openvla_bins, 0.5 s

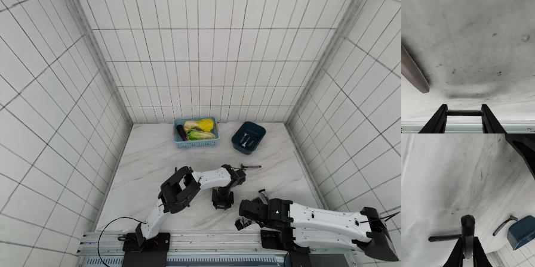R 244 342 763, 2 23 97, -53 -82 21, 12. L 101 368 832, -4 84 53, 99 10 -8, 38. Camera 892, -1 -65 -76

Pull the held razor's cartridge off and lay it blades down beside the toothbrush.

129 128 128 128 128 127 0 129 133 133 125 125 130 0
